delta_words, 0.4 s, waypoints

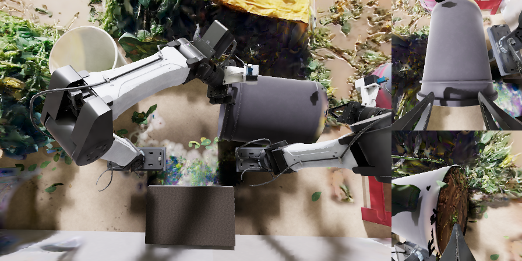R 420 615 155, -31 87 38, 90 40 -16, 0. L 92 568 214, 62 78 -11, -14 -3 -99, 79. Camera 864, -5 99 15, 100 5 0

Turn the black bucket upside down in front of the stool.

R left 43 down 18 away 1 tipaway 2 tipleft 3 L left 16 down 38 near 10 tipnear 2 ccw 1 tipleft 5 open 1
